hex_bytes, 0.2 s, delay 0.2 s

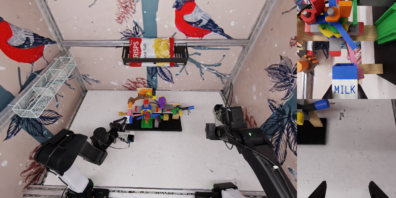R 293 588 359, 2 80 60, 100 0 -4, 59. L -146 671 477, 53 6 85, -1 100 -7, 31. Camera 802, -1 72 70, 100 2 0

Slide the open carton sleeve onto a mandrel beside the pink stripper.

8008008008008008005918037F78048157F480FB35
